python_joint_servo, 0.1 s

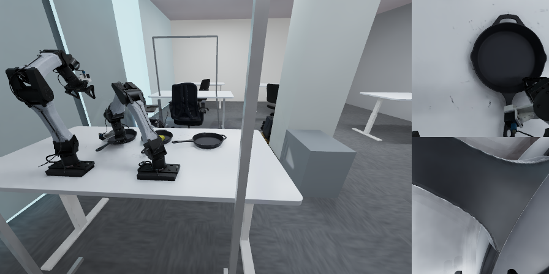R joints 55 120 78 -25 14 -70, 304 131 29, 41 18 -89, 76 48 45, 35. L joints 14 76 98 -83 7 12, 275 279 328, 49 0 -87, 0 -100 0, 94. Camera -650 -505 487, 92 6 -40, 7 -100 0
right.servo_j([0.958, 2.091, 1.369, -0.437, 0.237, -1.216])
right.gripper.move(0.035)
left.servo_j([0.247, 1.335, 1.719, -1.456, 0.122, 0.210])
left.gripper.move(0.094)

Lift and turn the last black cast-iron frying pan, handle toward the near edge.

right.servo_j([0.959, 2.092, 1.348, -0.524, 0.161, -1.218])
right.gripper.move(0.036)
left.gripper.move(0.095)
